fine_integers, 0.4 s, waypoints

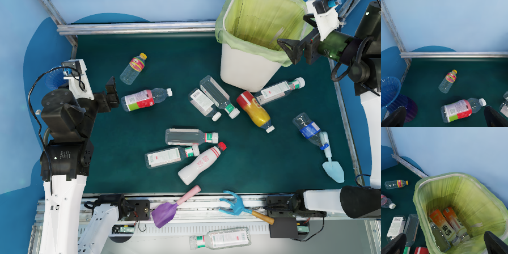R 437 -219 392, 74 54 -40, 63 -76 15, 90. L 339 311 332, 93 2 -36, 2 -100 0, 89. Camera 24 55 878, 31 0 -95, -2 -100 -1
43665,-21898,39225,-22432,-9348,-15528,8965,33865,31074,33189,-25824,-204,-17686,8916

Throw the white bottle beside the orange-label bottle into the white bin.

43209,-21866,39026,-22701,-9271,-15452,9000,33883,31065,33203,-25823,-152,-17727,8964
